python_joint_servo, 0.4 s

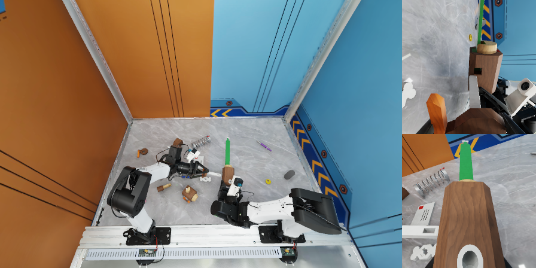R joints 77 88 32 0 67 73, 214 -72 86, 95 0 -32, -10 -95 -30, 53. L joints -20 97 45 1 67 -33, 264 42 107, -9 -95 -31, -17 -29 94, 62. Camera -113 53 892, 63 0 -78, -1 -100 -2
right.servo_j([1.344, 1.534, 0.560, 0.003, 1.169, 1.271])
right.gripper.move(0.053)
left.servo_j([-0.357, 1.695, 0.790, 0.012, 1.171, -0.573])
left.gripper.move(0.062)

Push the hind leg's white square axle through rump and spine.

right.servo_j([1.344, 1.534, 0.560, 0.003, 1.169, 1.269])
right.gripper.move(0.012)
left.servo_j([-0.369, 1.677, 0.781, 0.088, 1.149, -0.624])
left.gripper.move(0.021)
